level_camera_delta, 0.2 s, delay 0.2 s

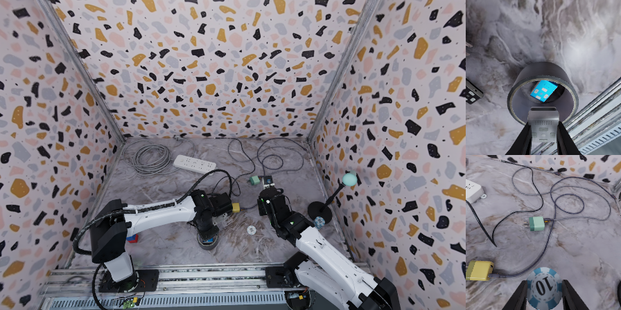R 159 721 402, -2 59 81, 98 -15 13, 38. L -84 803 278, 0 100 -1, 59 -1 -80, 27. Camera 887, 2 76 65, 100 -3 0

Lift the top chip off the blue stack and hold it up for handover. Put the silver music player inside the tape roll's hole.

R495495503503498503496 L500500500500500500496
